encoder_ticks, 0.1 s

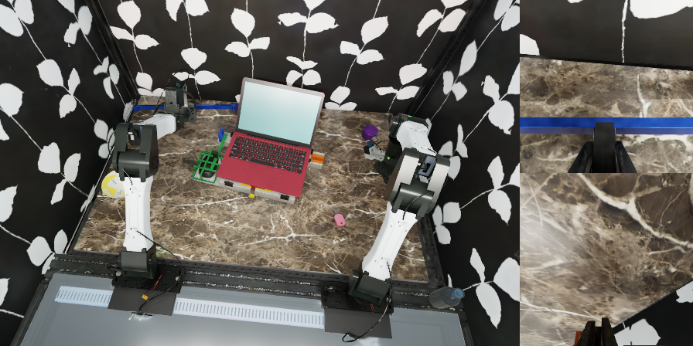R joints -13 125 102 -73 11 -50, 378 -429 67, -14 -17 -98, 60 -80 5, 6. L joints 1 137 100 0 -4 -3, 634 327 61, 79 9 -61, 11 -99 0, 16. Camera -175 -28 909, 54 4 -84, 9 -100 2
1896,3466,3209,1220,2175,1478,6,2060,3602,3182,2046,1999,2015,16

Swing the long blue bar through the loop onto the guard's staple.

1891,3381,3113,1329,2125,1524,0,2086,3495,3159,1901,2048,2060,0
